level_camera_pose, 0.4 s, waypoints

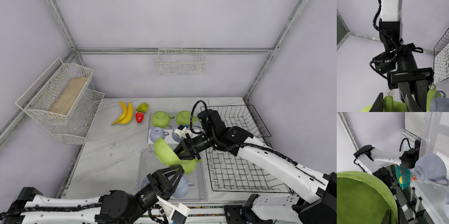R 23 511 214, -89 32 -33, 37 93 -9, 9. L 39 462 149, 79 -24 56, 29 96 -1, 25. Camera 796, 1 76 64, 100 -1 0
R506628304411532467537593491009 L510616287579476556529596499025

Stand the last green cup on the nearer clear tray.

R506628304411532467537592490024 L509615287579475556530595500000
